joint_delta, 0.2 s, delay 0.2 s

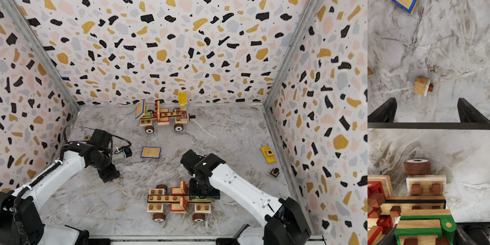R joints 41 78 61 -72 0 43, 165 -159 115, 2 2 -100, -2 -100 -2, 63. L joints -16 83 61 -53 1 46, 285 221 112, 24 -7 -97, -86 -48 -18, 77. Camera -118 -107 907, 63 2 -77, 0 -100 -3

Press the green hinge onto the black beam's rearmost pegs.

R501538502499501501459 L500500500500500500501
